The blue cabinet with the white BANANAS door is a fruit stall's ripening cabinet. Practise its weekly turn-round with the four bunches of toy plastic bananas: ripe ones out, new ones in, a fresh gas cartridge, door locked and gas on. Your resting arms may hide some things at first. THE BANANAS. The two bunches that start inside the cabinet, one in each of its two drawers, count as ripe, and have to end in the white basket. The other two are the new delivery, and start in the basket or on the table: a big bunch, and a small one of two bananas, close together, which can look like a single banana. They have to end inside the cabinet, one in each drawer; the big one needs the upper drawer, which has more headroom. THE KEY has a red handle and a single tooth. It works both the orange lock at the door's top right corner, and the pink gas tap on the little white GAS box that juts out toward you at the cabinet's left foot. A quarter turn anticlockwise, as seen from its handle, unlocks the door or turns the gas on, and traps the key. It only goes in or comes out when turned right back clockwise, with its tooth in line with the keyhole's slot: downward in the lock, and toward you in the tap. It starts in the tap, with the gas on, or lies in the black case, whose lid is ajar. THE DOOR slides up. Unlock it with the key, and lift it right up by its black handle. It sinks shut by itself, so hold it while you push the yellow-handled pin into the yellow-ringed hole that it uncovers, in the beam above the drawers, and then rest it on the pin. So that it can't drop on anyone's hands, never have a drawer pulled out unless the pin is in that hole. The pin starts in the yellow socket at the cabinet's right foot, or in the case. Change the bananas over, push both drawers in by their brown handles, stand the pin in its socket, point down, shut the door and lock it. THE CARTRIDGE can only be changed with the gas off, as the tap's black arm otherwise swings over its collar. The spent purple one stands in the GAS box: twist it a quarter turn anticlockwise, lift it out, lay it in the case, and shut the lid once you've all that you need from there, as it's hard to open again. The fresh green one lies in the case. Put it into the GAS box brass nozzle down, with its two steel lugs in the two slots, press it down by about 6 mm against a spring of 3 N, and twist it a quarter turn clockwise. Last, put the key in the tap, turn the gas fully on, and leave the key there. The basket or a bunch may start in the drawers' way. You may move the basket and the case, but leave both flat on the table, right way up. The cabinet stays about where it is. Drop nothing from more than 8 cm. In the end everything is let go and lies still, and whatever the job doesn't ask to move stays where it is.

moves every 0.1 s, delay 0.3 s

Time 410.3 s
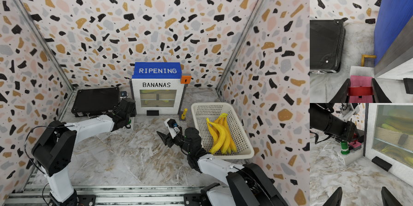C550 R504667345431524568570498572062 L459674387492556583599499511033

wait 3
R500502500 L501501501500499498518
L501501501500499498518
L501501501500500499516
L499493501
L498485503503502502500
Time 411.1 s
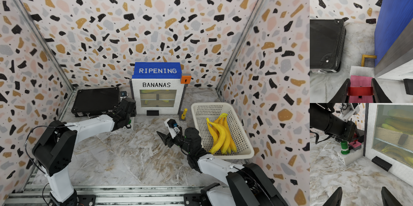C550 R504667345431524568570498572062 L459675387491556582599497513042

L497485503503502503500
L497477501502503503500
L497469499502503504500
L497462497502503504500
L497454496504503503500
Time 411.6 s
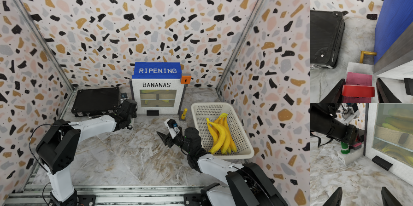C550 R504668345431524568570498572062 L460678387491558581599495515050

L495447490505503503500
L494440485506503503500
L492437474506503502500
L490439466506503503500
L486449458506503504500
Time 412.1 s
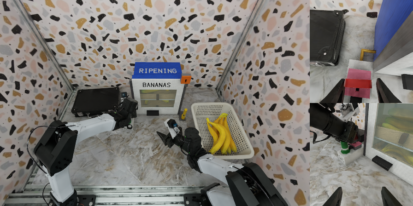C550 R504668345431524568570498572062 L461674384491561579599496514050

L481464453504503505500
L480477462503503506500
L480484466503504506500
L482486470504504506500
L483486470504504505500
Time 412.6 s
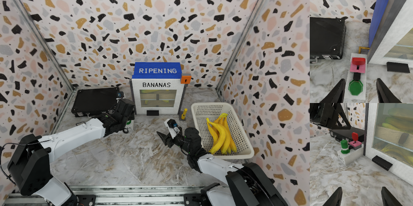C550 R504668345431524568570498572062 L461660370496559581599493510050

L485483475505504504500
L486482485505503504500
L486483487505503505500
L488485488505503505500
L487486487505503505500
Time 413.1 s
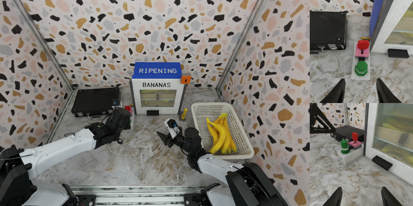C550 R504668345431524568570498572062 L458661359499560580600494506050

L487485488505503505500
L487484489505502504500
L488484489505502504500
L488485489505502505500
L487486492505502505500
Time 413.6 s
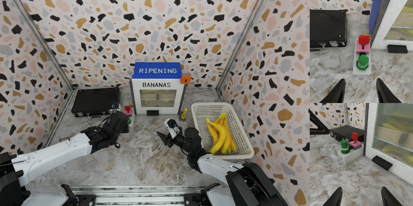C550 R504668345431524568570498572062 L457661355500560580600494504050

L487486495505502505500
L488486497505501505500
L489485498505501505500
L489485498505501505500
L489485498505502504500
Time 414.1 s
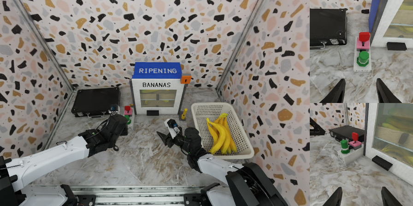C550 R504668345431524568570498572062 L457661352501560580600494503050

L489484499505502504500
L489484499505502504500
L490484499505502504500
L490484499505502504500
L490484499505502504500
L490484499505502504500
L490484499505502504500
L490486499505501504500
L493492500504501505500
L496498501502501504500
L498500502501501504500
L498499502
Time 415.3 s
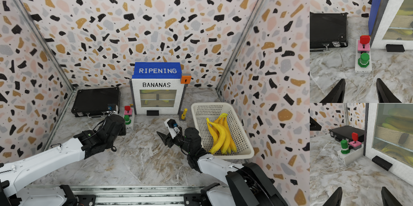C550 R504668345431524568570498572062 L455658351502557582600494502050

L499499502
L499499502
L499499502
L499499502
L499499502
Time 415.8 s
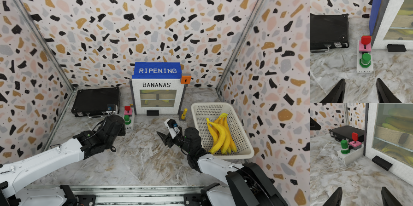C550 R504668345431524568570498572062 L455657351501557582600495502050

hold
hold
hold
hold
hold
hold
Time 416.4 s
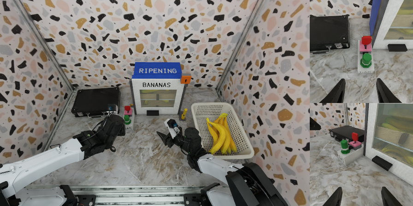C550 R504668345431524568570498572062 L454657351501556583600498501050

hold
hold
hold
hold
hold
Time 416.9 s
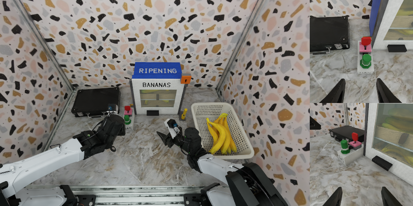C550 R504668345431524568570498572062 L455657352501556583600497501050

hold
hold
hold
hold
hold
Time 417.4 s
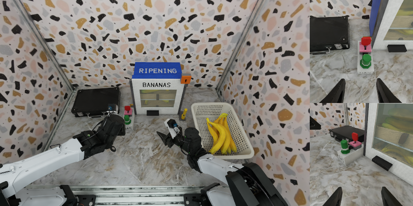C550 R504668345431524568570498572062 L455657352501556583600497501050

done
